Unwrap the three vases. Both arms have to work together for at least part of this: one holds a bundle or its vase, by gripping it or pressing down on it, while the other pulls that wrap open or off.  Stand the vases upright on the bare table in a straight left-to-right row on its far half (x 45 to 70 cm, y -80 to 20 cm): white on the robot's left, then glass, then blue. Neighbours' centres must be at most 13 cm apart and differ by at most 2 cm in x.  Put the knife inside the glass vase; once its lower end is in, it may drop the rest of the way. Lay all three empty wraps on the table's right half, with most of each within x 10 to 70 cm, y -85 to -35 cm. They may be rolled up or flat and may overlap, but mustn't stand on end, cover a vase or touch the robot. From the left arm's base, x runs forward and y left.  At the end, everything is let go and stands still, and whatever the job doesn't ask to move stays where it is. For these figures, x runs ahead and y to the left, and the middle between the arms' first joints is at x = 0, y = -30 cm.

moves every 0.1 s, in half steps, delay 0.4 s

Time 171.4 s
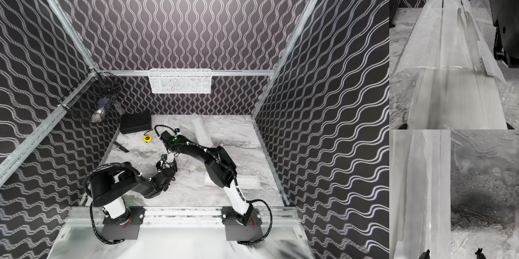C551 R474684362502585553600495504038 L457689343498530595600499502075

R505486509506500504462 L499508498
R505482509504500505483 L499508498
R506482506503498503495 L506508498
R506482506 L506508500
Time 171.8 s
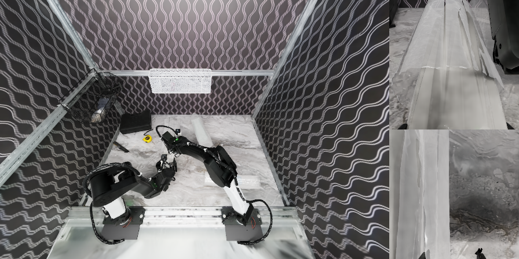C551 R474686363501584554600497503027 L457689343498530595600499502075

R506482506 L506508500
R508482506 L509508470
R513482506 L513508439
R515480506 L513508413
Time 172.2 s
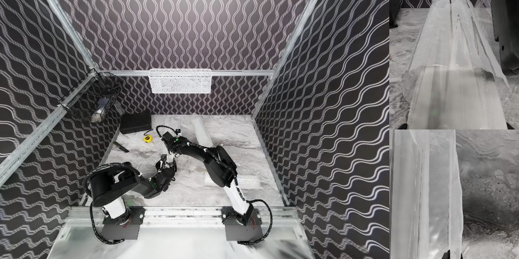C551 R474686363500584554600498503005 L456689343497530595600500503075

R517476507 L517508406496504499490
R517470507504502505496 L516506408495502497490
R518468509504502505496 L512506410494500496490
R516468511504502505496 L510504410496498495490
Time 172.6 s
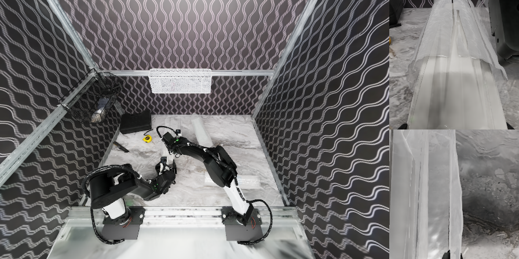C551 R475688363500584554600497504005 L457689338496529596600501504075

R517468513504502505496 L511502412496496493490
R516468547504502505496 L504500442496494493490
R513466582506502504496 L494498470498492494490
R507464616506502504496 L487498494499492496490
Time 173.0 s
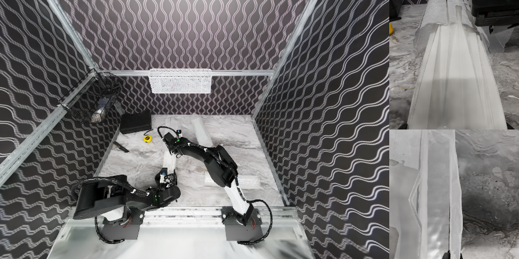C551 R476688363500584554600497504004 L460690320499530596600504500075

R504478632 L492496501501494496490
R506498606 L503494501
R503514573492494496496 L504494501
R501500535492492496496 L506494500
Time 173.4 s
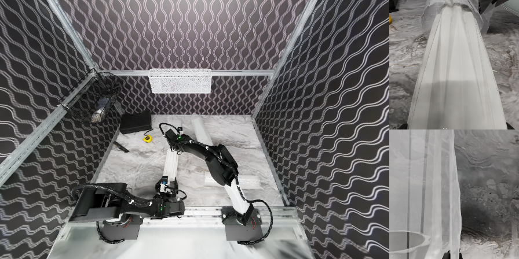C551 R477683373499583556600500502004 L460690312499531595600502500075

R495480516497492497496 L506494500
R497424503504494499496 L506494500
R498376501513494500496 L507494502
R499348496517496501496 L507494502
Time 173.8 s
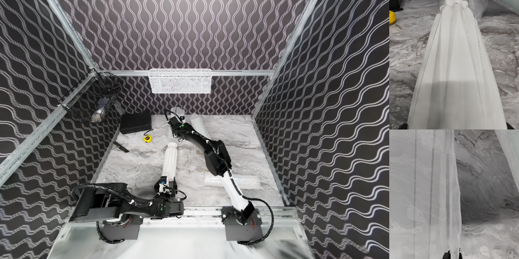C551 R478682390500581558600500500004 L460690312498531595600501501075

R505334490520498497496 L507494502
R544358485514498497496 L507494502
R585406484504498494496 L506494500
R633468481488498489496 L506494500
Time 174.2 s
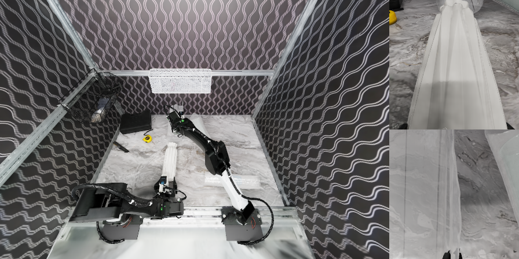C551 R477668392499579562600501502004 L460690312498531595600501501075

R652464496491498497496 L507494502
R654444506497498505496 L507494502499498498521
R641432506501494510496 L507494502499498498521
R629432501504490511496 L509494501499498498519
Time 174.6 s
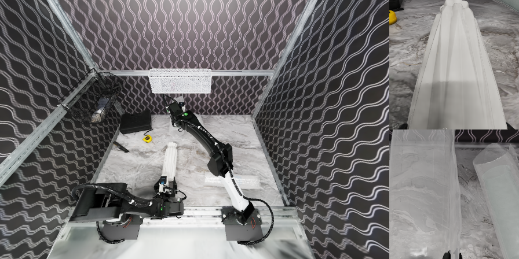C551 R483652389499576565600499503004 L460690312498531595600501501075

R626444498501488510496 L509496501
R626454494499488509496 L511464503486500496500
R626456494496488508496 L510432505473500496500
R625462484496488506496 L513408508460500492500
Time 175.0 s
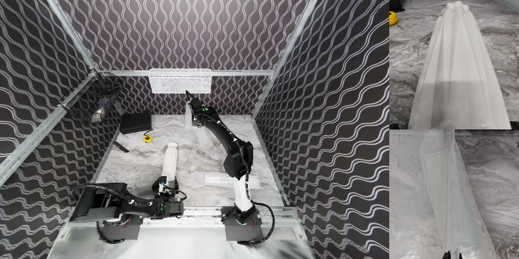C551 R515649389505581559600496497004 L459690312498531595600502502094

R621468470496486506497 L511406507448502496500
R609478449497484505497 L501438510430506506500
R601484437502484506497 L496462512416510513500
R595486430506486506497 L496476512405514511500
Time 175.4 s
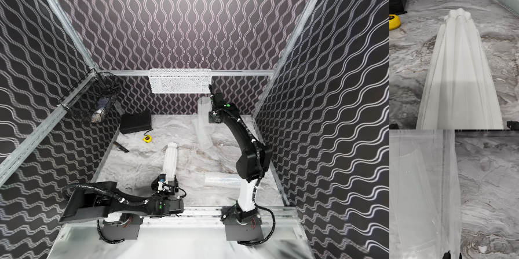C551 R539645390504583556600498497004 L461680314497536593600496504094

R591482438510486505497 L504478507399518506500
R583480451515486506497 L509480501399520500500
R573480461514486504497 L516486497398522498500
R537480479514486504497 L515520501417522498500
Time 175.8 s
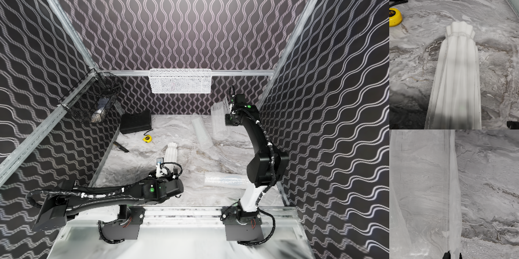C551 R560647380503586550600498497004 L459667321493562578599498511094

R506478494514486504497 L515544508437522496500
R487476504514486504497 L516546497458520493500
R482476504512488504497 L522528497473516490500
R484474503512490504497 L528506495487514487500
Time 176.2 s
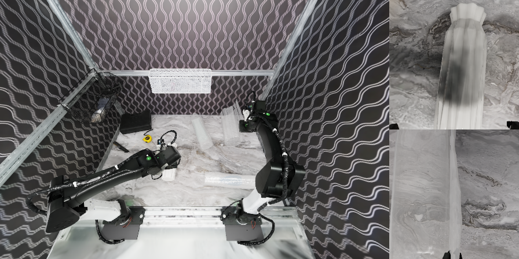C551 R577648371503586550600499496004 L458662328493588547599502511094

R486474503512492504497 L528496497493510485500
R488474502512494504497 L527494499496508487500
R488476502509494503497 L525494500496506487500
R488476502509494503497 L525494500496506487500
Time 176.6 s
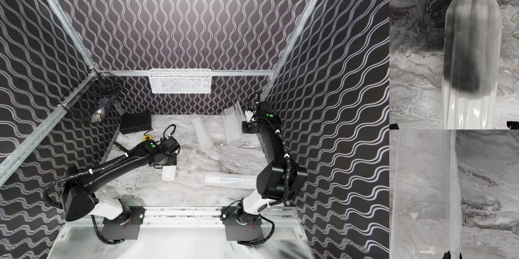C551 R576648371501586551600499499004 L457669328492594532600506506094

R488476502509494503497 L525494500496504487500
R488476502509494503497 L523494501496504487500
R488476502509494503497 L523492501496504487500
R488476502509494503497 L523492501496504489500
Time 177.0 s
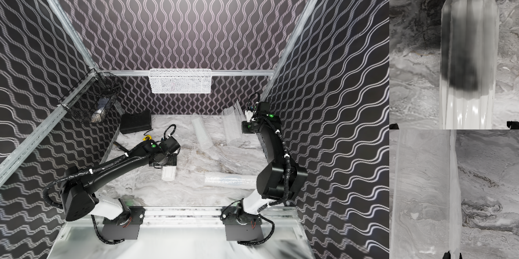C551 R576648372501586552600499500004 L457669328493595532600506504094

R490476501509494503497 L523492501498504488500
R492480501508496504497 L523492501498504488500
R494490502 L524492503498504488500
R499498503 L523492501498504488500
L523492501498504488500
